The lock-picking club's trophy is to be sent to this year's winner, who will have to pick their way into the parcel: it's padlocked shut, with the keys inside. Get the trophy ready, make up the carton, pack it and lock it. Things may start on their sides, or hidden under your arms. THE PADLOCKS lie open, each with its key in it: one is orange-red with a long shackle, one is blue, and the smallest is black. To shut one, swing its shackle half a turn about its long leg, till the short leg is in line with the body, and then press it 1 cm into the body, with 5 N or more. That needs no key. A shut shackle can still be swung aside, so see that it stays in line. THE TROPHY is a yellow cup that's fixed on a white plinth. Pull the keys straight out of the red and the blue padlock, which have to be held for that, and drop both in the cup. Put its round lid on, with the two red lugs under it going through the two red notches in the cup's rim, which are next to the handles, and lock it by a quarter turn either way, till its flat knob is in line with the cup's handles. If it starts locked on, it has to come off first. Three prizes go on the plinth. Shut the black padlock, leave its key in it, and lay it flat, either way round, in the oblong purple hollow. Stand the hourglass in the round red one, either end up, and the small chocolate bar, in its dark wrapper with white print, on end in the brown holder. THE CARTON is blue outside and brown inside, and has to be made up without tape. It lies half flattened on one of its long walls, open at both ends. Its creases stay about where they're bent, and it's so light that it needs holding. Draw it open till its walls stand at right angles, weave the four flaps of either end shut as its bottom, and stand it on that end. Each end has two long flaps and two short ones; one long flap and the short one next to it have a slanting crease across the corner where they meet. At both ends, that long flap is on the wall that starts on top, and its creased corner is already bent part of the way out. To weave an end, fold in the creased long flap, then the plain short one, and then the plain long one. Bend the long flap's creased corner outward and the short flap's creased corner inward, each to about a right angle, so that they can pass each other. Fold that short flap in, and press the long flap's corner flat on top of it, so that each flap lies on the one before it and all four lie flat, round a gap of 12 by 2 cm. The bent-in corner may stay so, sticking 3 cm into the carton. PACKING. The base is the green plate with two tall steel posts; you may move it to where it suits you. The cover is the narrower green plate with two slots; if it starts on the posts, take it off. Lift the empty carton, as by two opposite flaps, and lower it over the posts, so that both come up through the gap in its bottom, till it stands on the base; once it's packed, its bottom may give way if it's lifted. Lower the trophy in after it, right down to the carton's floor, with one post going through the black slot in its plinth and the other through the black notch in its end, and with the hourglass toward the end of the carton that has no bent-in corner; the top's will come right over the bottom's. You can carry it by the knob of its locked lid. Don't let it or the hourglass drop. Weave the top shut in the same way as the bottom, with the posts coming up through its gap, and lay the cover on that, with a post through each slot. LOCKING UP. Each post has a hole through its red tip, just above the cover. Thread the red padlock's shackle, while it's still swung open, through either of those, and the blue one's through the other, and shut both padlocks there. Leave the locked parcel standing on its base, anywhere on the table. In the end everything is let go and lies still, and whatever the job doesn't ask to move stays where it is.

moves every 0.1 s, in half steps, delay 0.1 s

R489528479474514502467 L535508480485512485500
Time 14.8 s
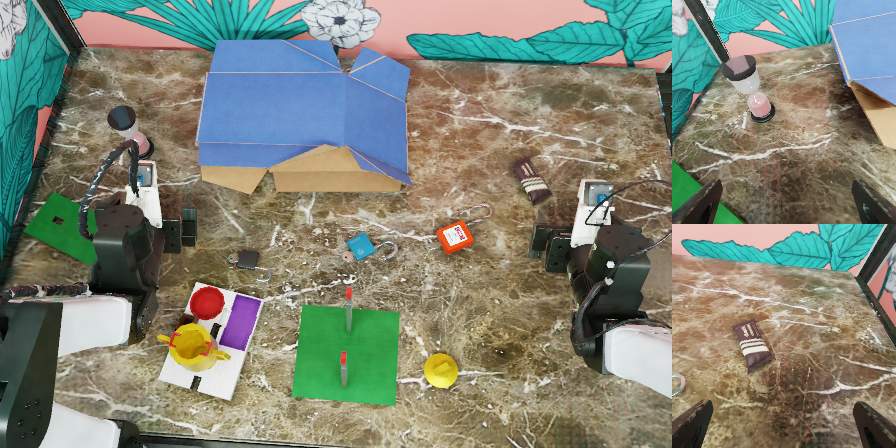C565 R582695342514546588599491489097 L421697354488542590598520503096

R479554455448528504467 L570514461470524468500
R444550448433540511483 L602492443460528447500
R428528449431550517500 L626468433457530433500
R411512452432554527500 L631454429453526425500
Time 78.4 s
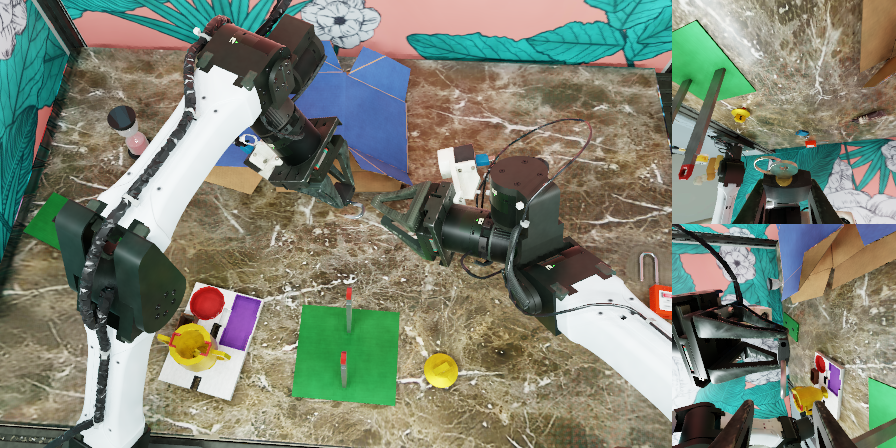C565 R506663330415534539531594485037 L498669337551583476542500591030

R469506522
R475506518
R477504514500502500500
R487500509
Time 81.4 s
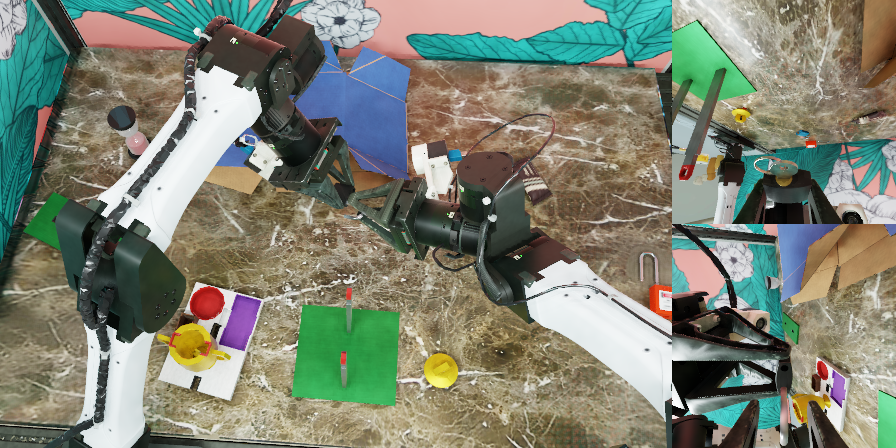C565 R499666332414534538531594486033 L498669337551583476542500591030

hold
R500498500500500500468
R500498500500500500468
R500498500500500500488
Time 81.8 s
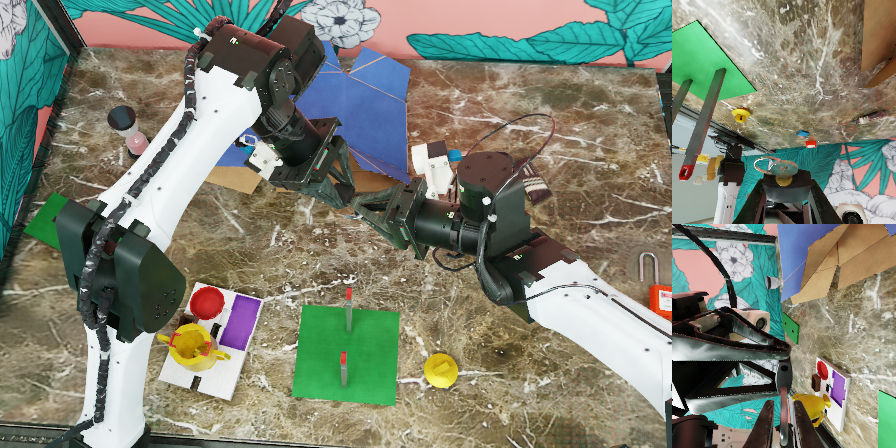C565 R499666332414534538531594486013 L498669337551583476542500591030

hold
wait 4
R504512496517492489497
R505526490533486480497
R505526490552478470497
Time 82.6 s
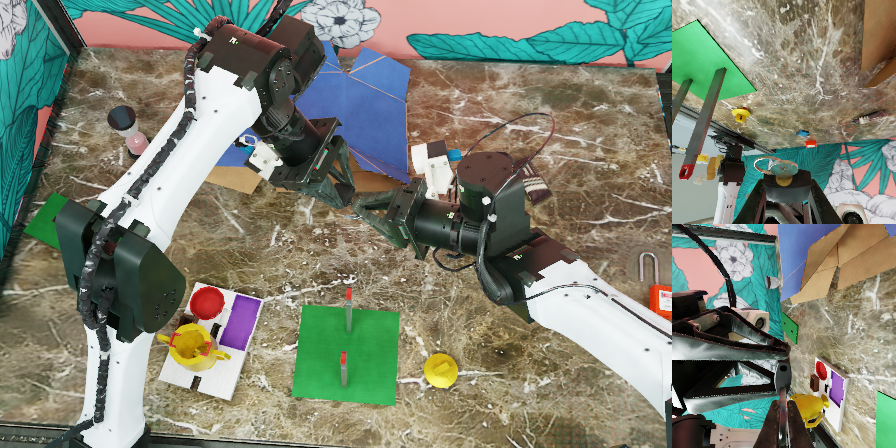C565 R499666332414535538533594489004 L498669337551582476542500591030

R507526489566472465497
R514526495573470461497
R518526499577470459497
R516526497579468456497
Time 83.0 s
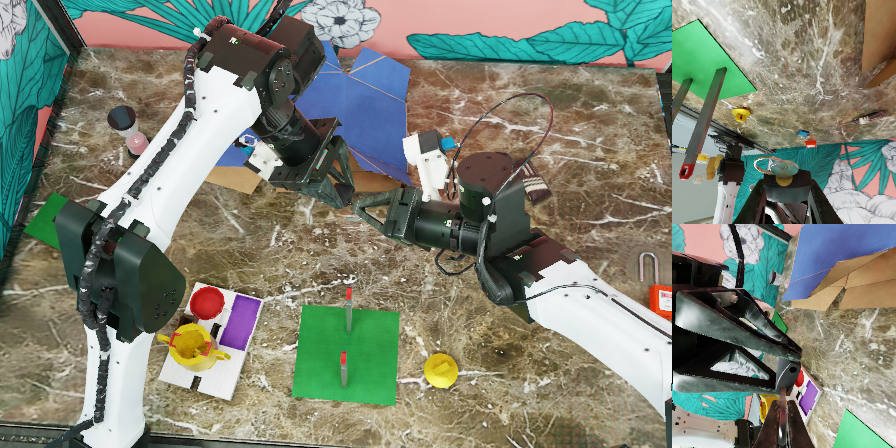C565 R499666332414535538545586522004 L498669337551582476542500591029

R516526497581468456497
R514526497581468456497
R514526497581468456497
R512526493579466458497
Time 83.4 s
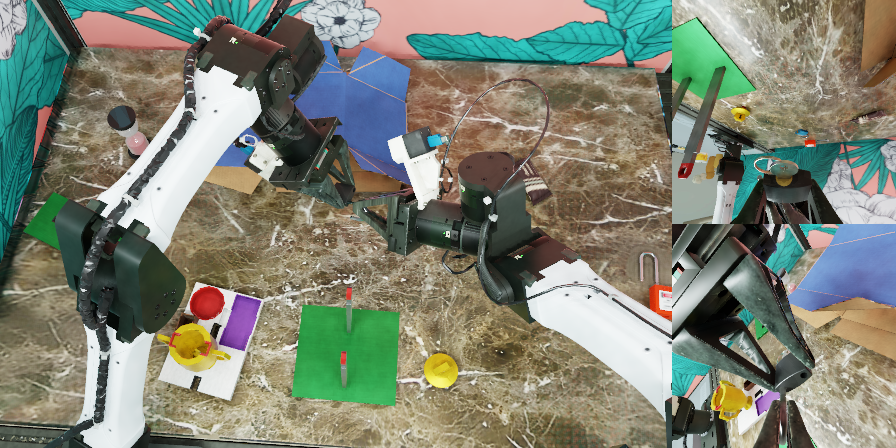C565 R500666332415535538552560561004 L498669337552582476542500591029

R509524489579464460497
R509524489579464460497
R509524489579462460497
R506510496583464460497
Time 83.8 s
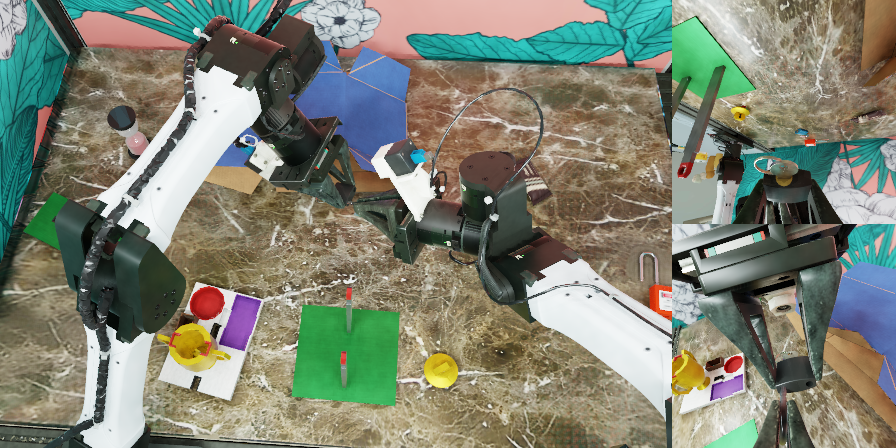C565 R500666332415535539547520586004 L498669337552582476542500591029

R502496502586464462497
R502498500586464462497
R502498500586464462497
R502498500584464462497 L498502502
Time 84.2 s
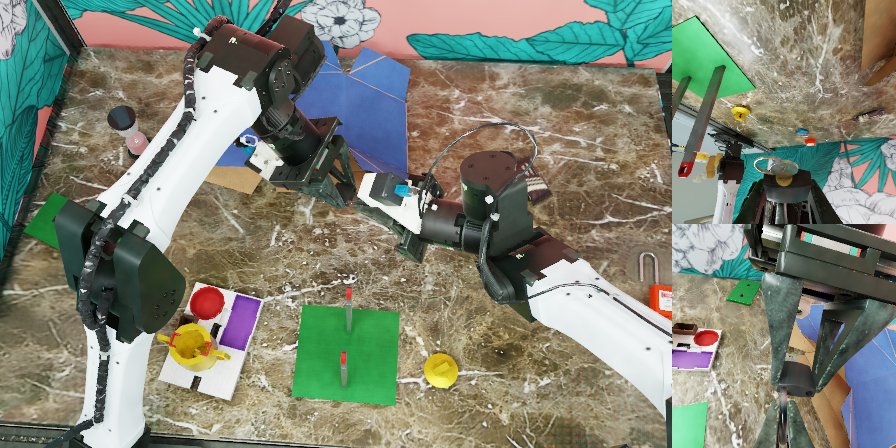C565 R500666332415535539532475592004 L498669336552582476542500591029

R502500500584464462497 L498504502
R502504498580464462497 L498504502
R504510496577464461497 L498504502
R504510496577464461497 L498504502
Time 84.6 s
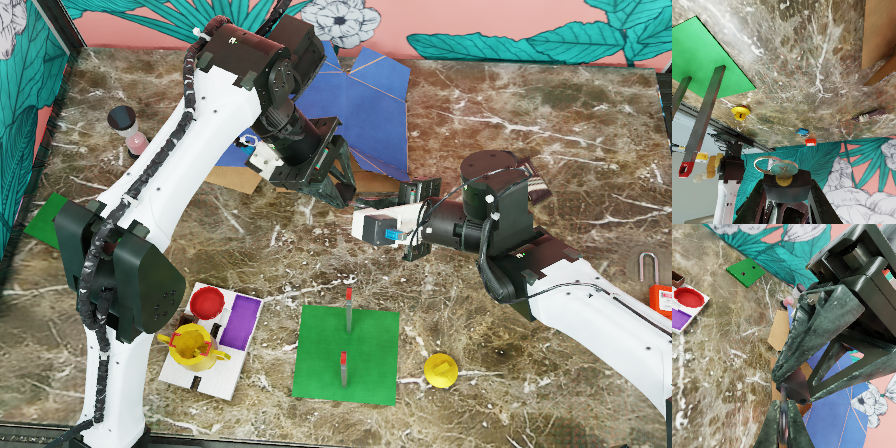C565 R500666332415535539509436576004 L498669336552582476542500591029

R504510496577464461497 L498504502
R504510494575464461497 L498504502
R504510494575464461497 L498504502
R504512494562470468497 L498504502
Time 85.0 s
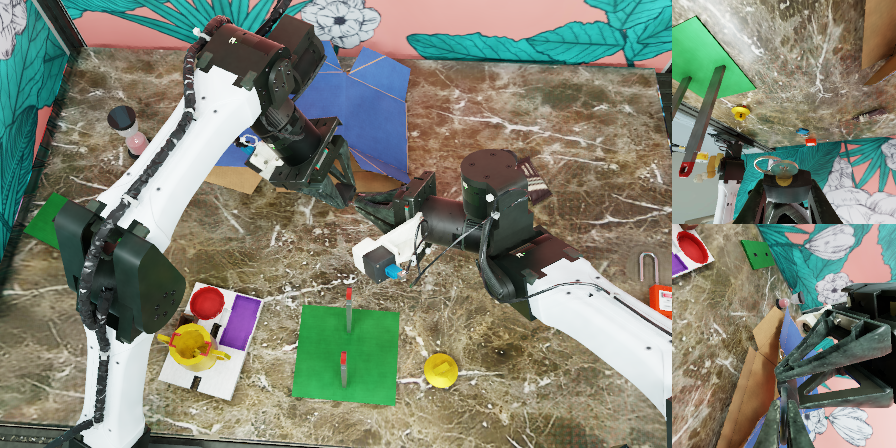C565 R500666332415535540484412544004 L498669336552582476542500591029

R504512494548476475497 L498504502
R504512494527484482497 L498504502
R504514494513490489497
R500508496506494494497
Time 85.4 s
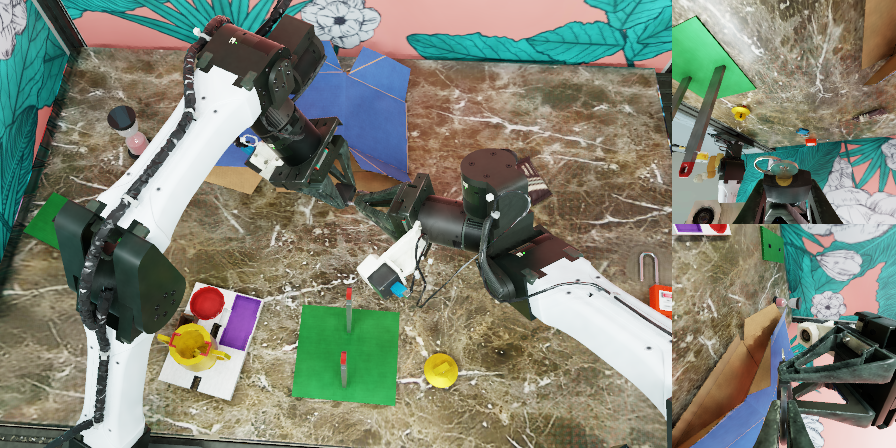C565 R500666333415535540470406518004 L498669336552582476542500591029

R494502496504498498497
R496502496
R498502498
hold
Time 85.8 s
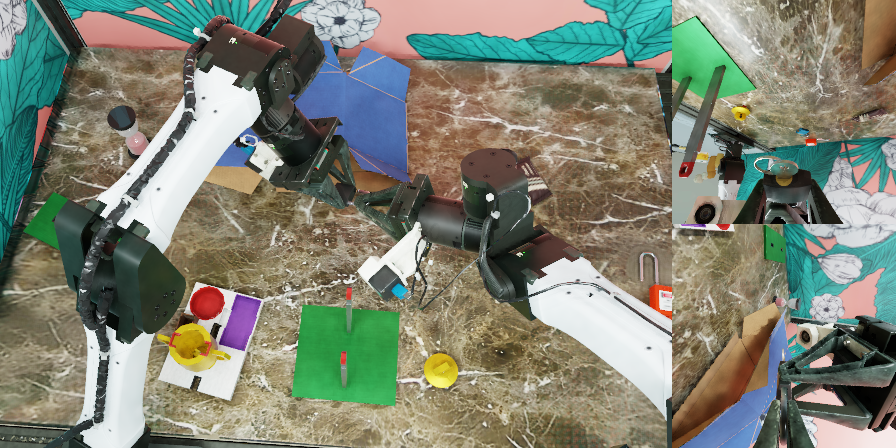C565 R500666333415535540468406514004 L498669336552582476543500591029

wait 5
R496504504 L508496501500500494490
R492504507498502502497 L518490501497500488490
R488506505 L530484492495502484490
R484506501496500500497 L539480483491504479490
R484510497 L550472471488506473490
R482512495494498500497 L562464462484508469490
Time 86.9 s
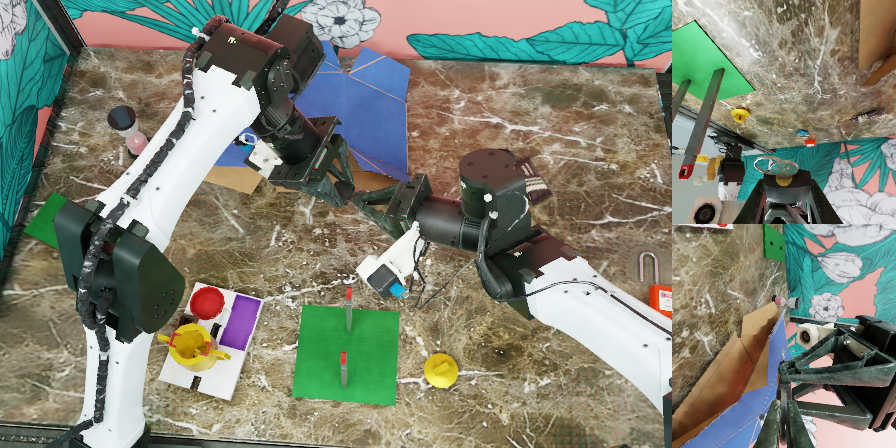C565 R500667333415534540469406514004 L497669337552582477543499590029

R479514493492496501497 L565460455484510467490
R479516491492496501497 L569456451484510467490
R481514491492496501497 L563462456486510471490
R485512491494496500497 L555468460488508475490
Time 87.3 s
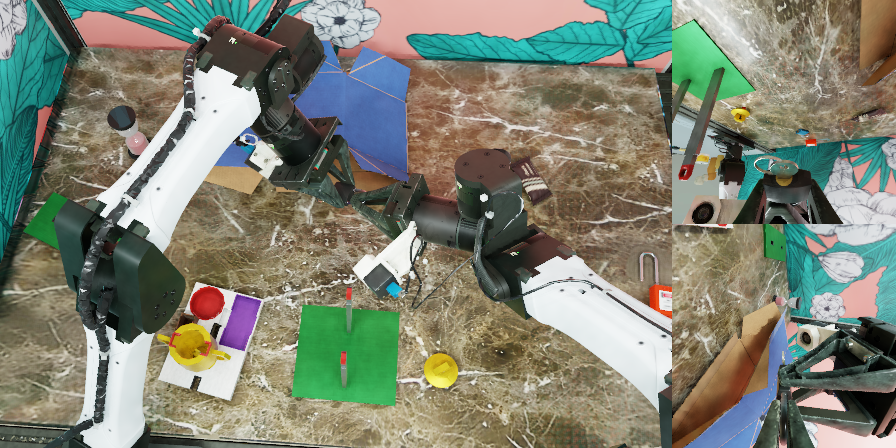C565 R499667333415535540468406514004 L498669337552582476543499590029

R498490496498498502497 L529482480491504487490
R508468501502502506497 L504496496494498496490
R510468503502502506497 L496500502498498502490
R510470503502502506497 L488506507500496506490
R508470499502502506527 L492504507
R508472499502502506527 L496502502498496500490
R502488496500498502519
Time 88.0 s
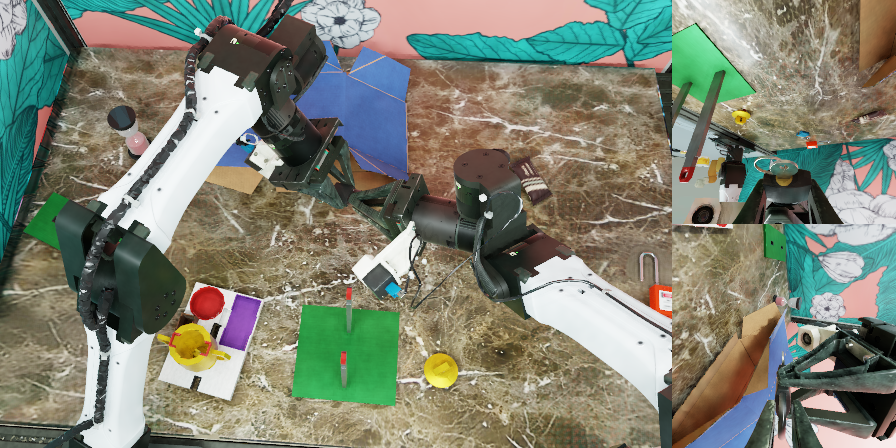C565 R499667334415535541468406514020 L497669337550584477544498590029

R491512493496494498500 L506496500494494494490
R516512475490494499500 L508492499494494494490
R541512457486494497500 L510490499494494494490
R551498458478500503500 L510490499494494494490
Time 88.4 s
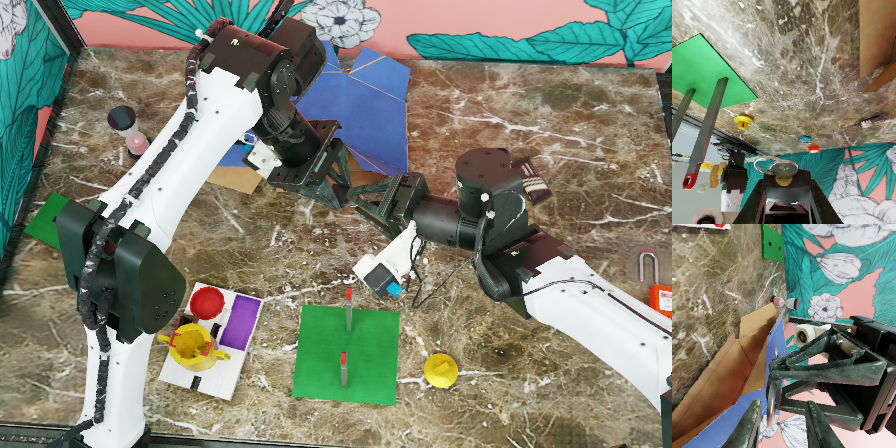C565 R499666333415534540469406514030 L496670337548585477545499589029

R554484462473506510500 L510490501493494492490
R534490474453514519500 L510490501493492492490
R523510480434520525500 L510490501493492492490
R515526483420524530500 L510490501493492492490
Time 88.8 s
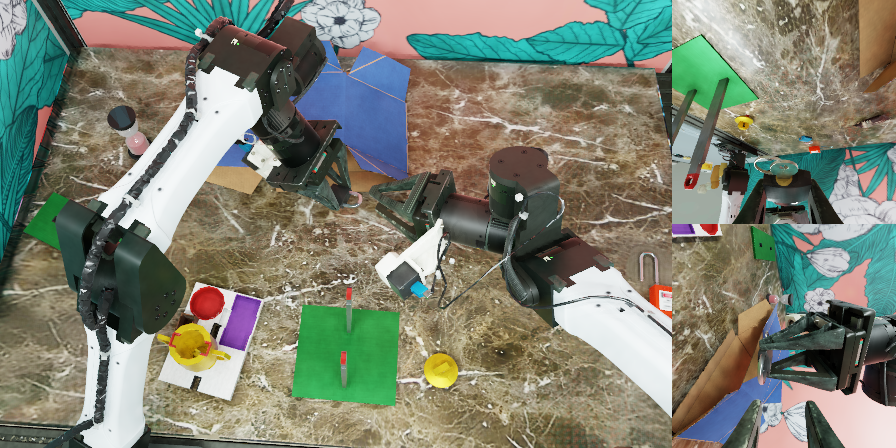C565 R506660331415532541476406523030 L496670337548585477545498589029

R513528485414528532500 L510490501493492492490
R511526485412528534500 L510490501493492492490
R511524485410530534500 L512490501493492492490
R511524485410530534500 L512490499493492492490
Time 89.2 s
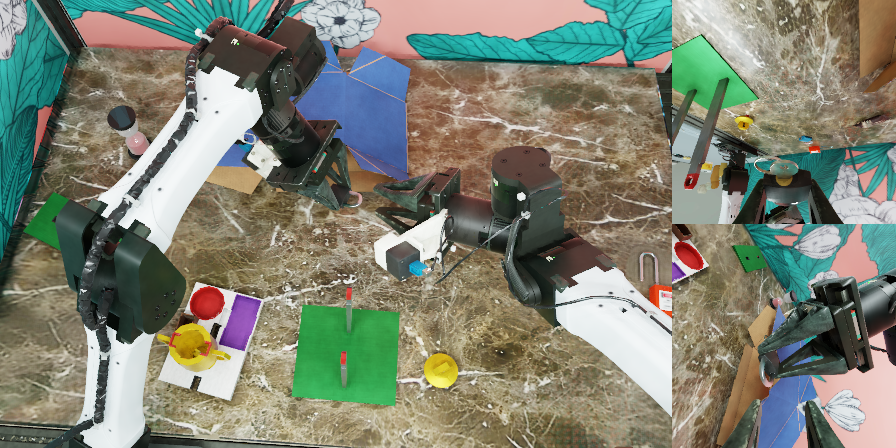C565 R506660331415532541495417555030 L496670337548585477545498589029

R509524485412528534500 L512490499493494492490
R509522485428524527500 L512490499493494492490
R509522485441518520500 L512490501493494492490
R509522487459512513500 L512490499493494492490
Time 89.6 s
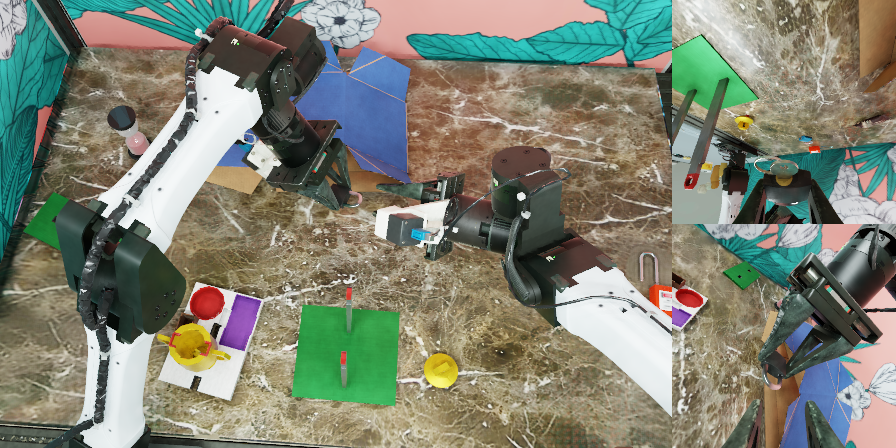C565 R506660331415533541514440579030 L496670337548585477545498589029

R509522487470508506500 L512490499493494492490
R509522487480504503500 L512492499493494492490
R509522487484502501500 L510490499493494492490
R509520487486502501500 L510492499493494492490
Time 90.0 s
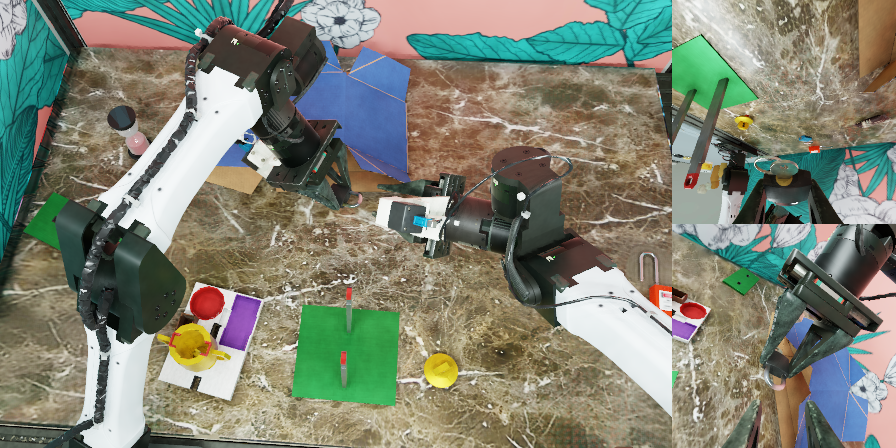C565 R506660331415533540519448583030 L496670337548585477545498589029

R509520487488502499500 L512492499493494492490
R509520487488502499500 L512492499493494492490
R509520487488500499500 L512492499493494492490
R509522487488500499500 L512492499493494492490
R509520487488500499500 L512490499493494492490
R509520485488500499500 L512492499493494492490
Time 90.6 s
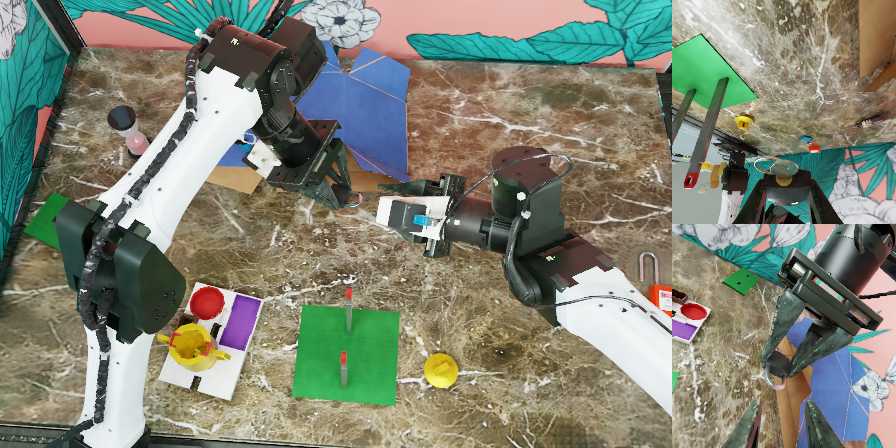C565 R506661331415533540520449584030 L496670337548584477545499589029

R509520485488500499500 L510492501496494494490
R509520487490500499500 L508494501496496496490
R509520487490500499500 L506494502498496496490
R509518487490500499500 L506494502498496496490
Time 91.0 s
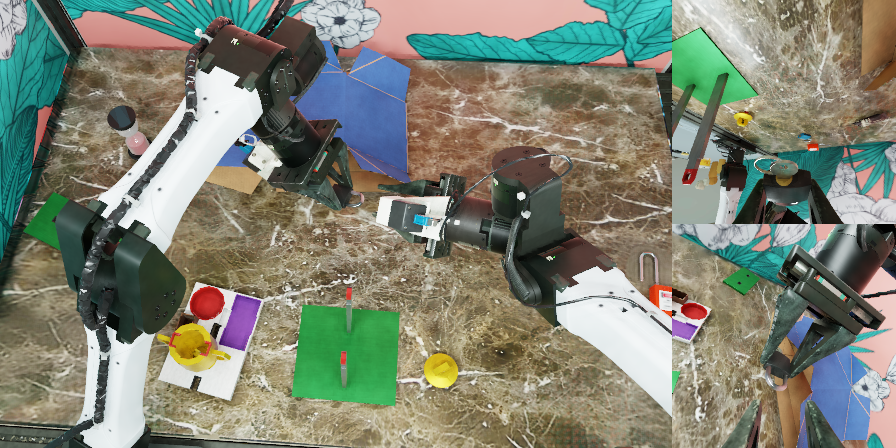C565 R506661331415533540520449584030 L497670336549584477544499590030

R507518487490500499500 L506496502496496496490
R509518487490500499500 L506496502
R507518487490500501500 L506496502
R507518487490500501500 L506496502
R509518487490500499500 L506496502
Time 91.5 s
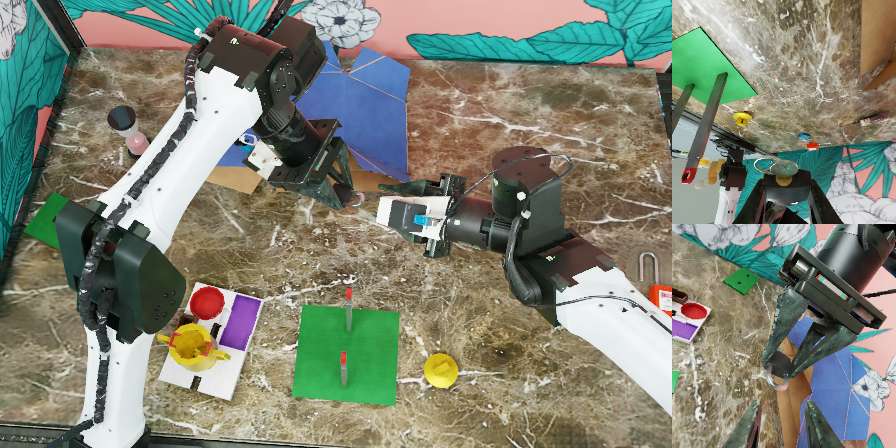C565 R506661331415533540520449584030 L497669337550584477543499590030

R509518487490500499500 L506498502
R507518487490500499500
R507518487490500499500 L502504500
R507518487490500499500 L500506500
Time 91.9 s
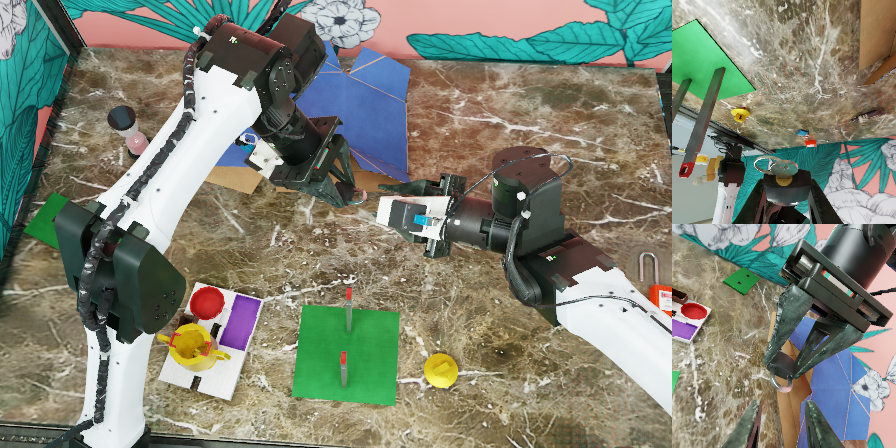C565 R506661331415533540520449584030 L498668337551583477543499590030

R507518487490500499500 L500506500
R533516484486504497531 L471514482505518508490
R555514480483506493531 L443522464511536515490
R588530500471526488516 L421542453519560521490
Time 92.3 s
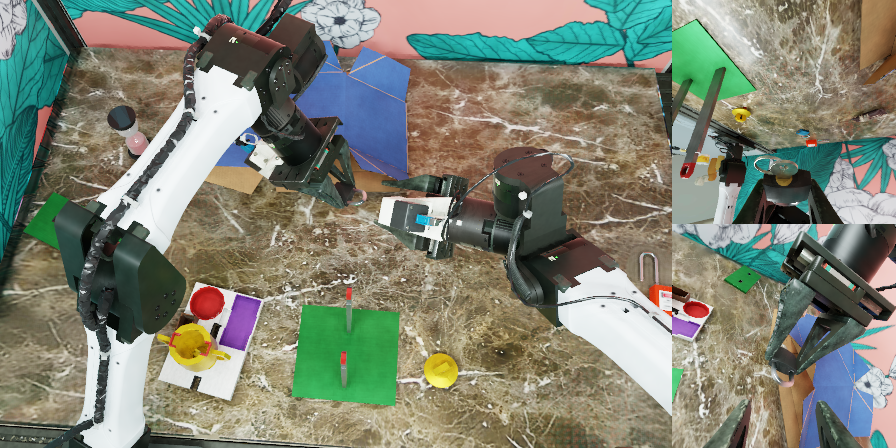C565 R509662330416535541521452585052 L497669336550583475545499589030

R606550519461542481500 L405550454530578522490
R616586532444552476500 L401552461535590518490
R623608540434560472500 L401556463537596517490
R623602544434562474500 L405560460537600517490
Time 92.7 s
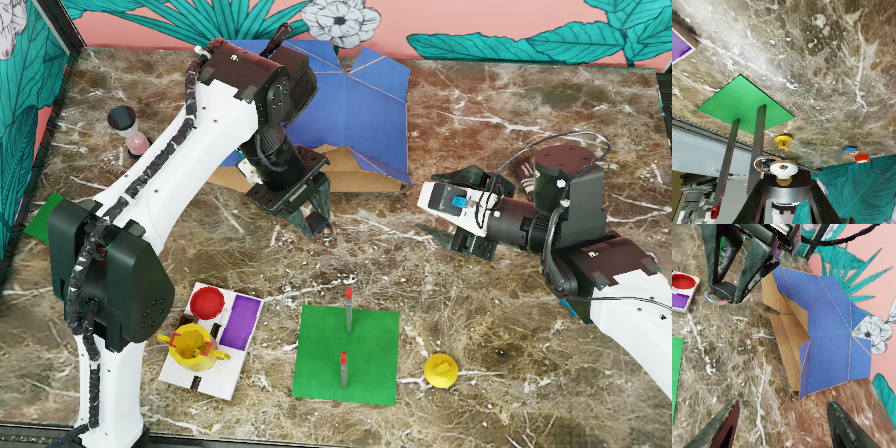C565 R525668334428549549535465587060 L486678328533589468572498569030

R625598542436562474500 L409562462537604517490
R627590535436562474500 L412560468539604517490
R627584533438562474500 L412560474539604517490
R626584527436562472500 L414560476537602517490
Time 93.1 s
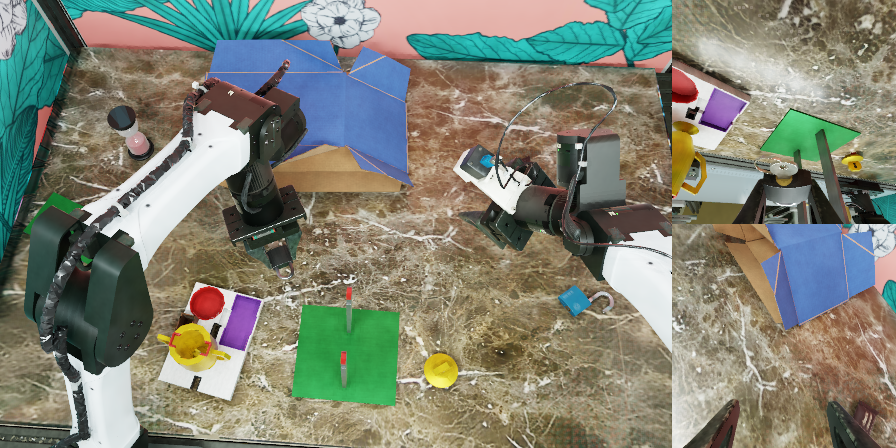C565 R543680343451571550558484580060 L473688319513594468595497531030

R628586521434562472500 L414560478537602517490
R627584515432562473500 L428562475529584510490
R627582513434562472500 L442562472522566504490
R613574512440556476500 L456562473514542503490
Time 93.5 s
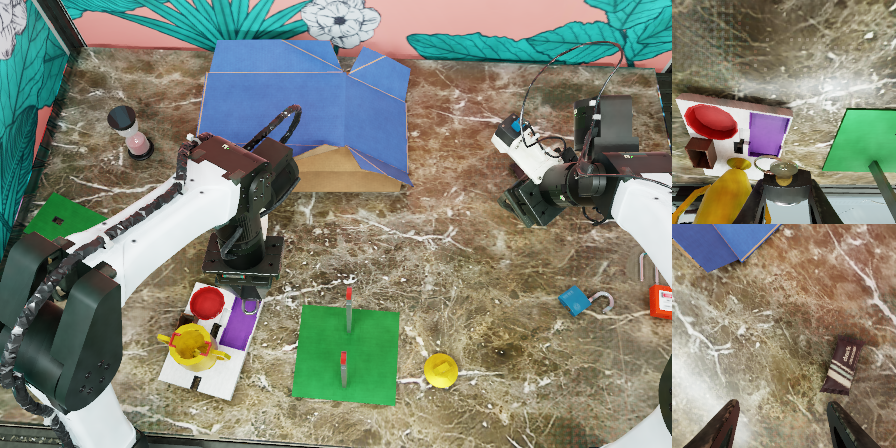C565 R562691351474588539579497561060 L462698311497597475599500489030

R601566509444552480500 L464564472506526504490
R569540511463538488500 L475548486506516506490
R541518515480526495500 L482534495506512506490
R517504507490514499500 L486516503508510505490
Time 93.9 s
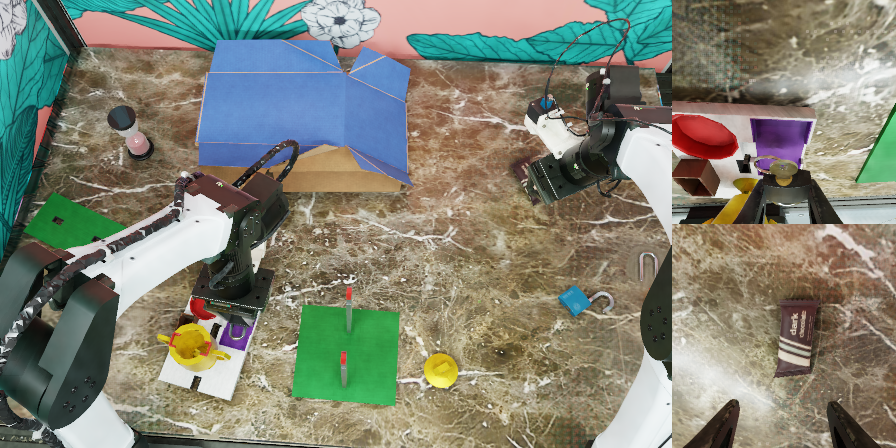C565 R576699358489596525591500541060 L457707305495597475598499479029

R506502506496506500500 L486510499504508506490
R504510496494504498500 L484506495503508508490
R503516492492502499500 L484504495503508508490
R503516492492502499500 L484504495503508508490
